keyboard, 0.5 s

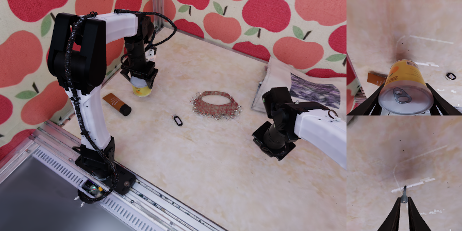R 282 641 300, 8 99 13, 62 5 -78, 16. L -125 612 555, -1 100 -4, 92 -1 -38, 74. Camera 696, -1 83 56, 100 1 0

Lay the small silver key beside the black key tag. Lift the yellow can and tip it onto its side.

R> a139 r1 w57 i4 q37 x16 L> x41
